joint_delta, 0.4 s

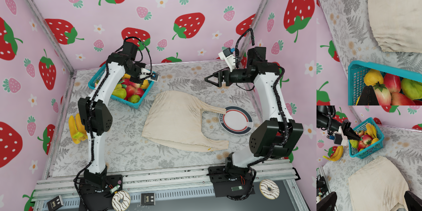R joints -12 85 86 -60 -58 -24, 350 -233 300, 44 78 -45, 63 -62 -46, 92. L joints -22 126 128 -64 20 94, 467 55 195, 29 -49 -82, -78 38 -50, 0. Camera -164 27 900, 54 -2 -84, -8 -100 -2

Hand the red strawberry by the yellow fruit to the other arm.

L633586632329694382542
